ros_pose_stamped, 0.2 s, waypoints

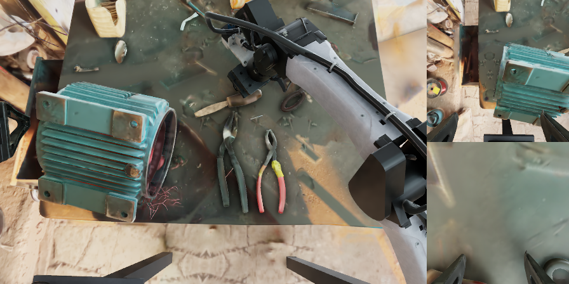R 499 -7 16, 26 18 -95, 65 -76 3, 65. L 278 354 306, 46 1 -89, -1 -100 -2, 92. Camera 155 52 658, 28 3 -96, 2 -100 -2
right_pose: {position: {x: 0.4992, y: -0.0066, z: 0.0156}, orientation: {x: -0.926, y: -0.342, z: -0.158, w: 0.041}}
right_gripper: {position: 0.0650}
left_pose: {position: {x: 0.2785, y: 0.3544, z: 0.3057}, orientation: {x: -0.971, y: 0.005, z: -0.237, w: 0.007}}
left_gripper: {position: 0.0918}

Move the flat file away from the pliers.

right_pose: {position: {x: 0.4945, y: -0.0030, z: 0.0490}, orientation: {x: -0.877, y: -0.440, z: -0.173, w: 0.085}}
left_pose: {position: {x: 0.2786, y: 0.3544, z: 0.3058}, orientation: {x: -0.971, y: 0.005, z: -0.238, w: 0.007}}
